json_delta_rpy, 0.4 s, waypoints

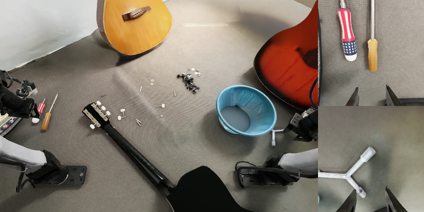R 158 -543 51, -4 4 -100, -67 -74 0, 42. L 223 547 101, -1 -1 -100, -1 -100 1, 38. Camera -87 -4 734, 49 2 -87, 1 -100 -2

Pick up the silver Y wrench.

{"right": {"position": {"x": 29.3, "y": 2.1, "z": 0.7}, "rotation": {"roll": -1.5, "pitch": -1.0, "yaw": -34.2}}, "left": {"grip": 0.43}}
